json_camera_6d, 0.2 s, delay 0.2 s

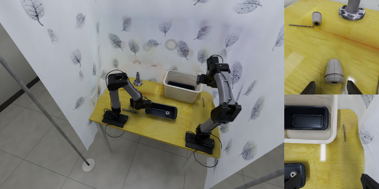R 442 -69 1008, 13 29 95, 96 21 -20, 92. L -63 44 1275, -19 -24 95, 98 -14 16, 50. Camera 998, 0 -68 -73
{"right": {"position": [0.442, -0.069, 1.008], "rotation": [0.255, -0.933, 0.253, 0.958, 0.208, -0.198], "gripper": 0.092}, "left": {"position": [-0.063, 0.044, 1.275], "rotation": [-0.093, -0.962, -0.258, 0.978, -0.136, 0.158], "gripper": 0.050}}

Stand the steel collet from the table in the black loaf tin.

{"right": {"position": [0.442, -0.070, 1.008], "rotation": [0.256, -0.933, 0.252, 0.958, 0.209, -0.198], "gripper": 0.092}, "left": {"position": [-0.060, 0.044, 1.293], "rotation": [-0.116, -0.956, -0.269, 0.978, -0.156, 0.135], "gripper": 0.049}}
